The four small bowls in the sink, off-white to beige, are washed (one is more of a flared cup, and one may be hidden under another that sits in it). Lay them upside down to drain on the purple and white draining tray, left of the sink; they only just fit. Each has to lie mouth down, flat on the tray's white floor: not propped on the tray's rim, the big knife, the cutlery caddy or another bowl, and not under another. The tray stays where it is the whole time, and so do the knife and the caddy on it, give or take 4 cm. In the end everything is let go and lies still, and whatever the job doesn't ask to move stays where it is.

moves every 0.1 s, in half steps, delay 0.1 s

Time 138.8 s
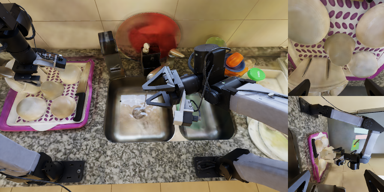C565 R504584290404510475488401505092 L399609323479598495515498401091

L512464492
L512464492
L512464492
L512464492
L513464494
L513464494
L510464493
L510464493
L511464495
L511464495
L511464495
L511464495
L511464495
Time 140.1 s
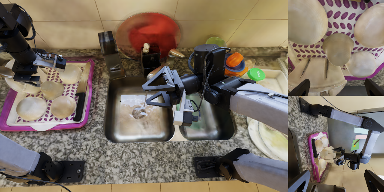C565 R504584290404510475488401505092 L400609322479598494515497401091

L510468493
L507476493
L504488495
hold
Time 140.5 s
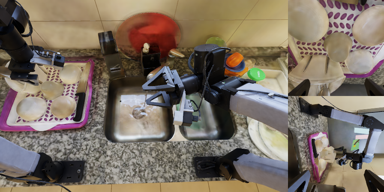C565 R504584290404510475488401505092 L401605321479598496515500401091

hold
hold
hold
hold
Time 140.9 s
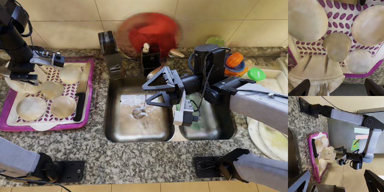C565 R504584290404510475488401505092 L401605321479598496515499401091

hold
hold
hold
hold
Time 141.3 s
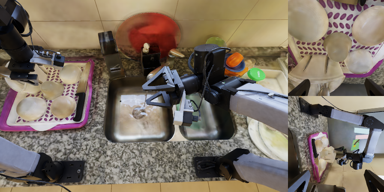C565 R504584290404510475488401505092 L401605321479598496515500401091

hold
hold
hold
hold
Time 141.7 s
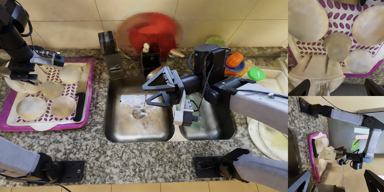C565 R504584290404510475488401505092 L401605321479598496515500401091

done
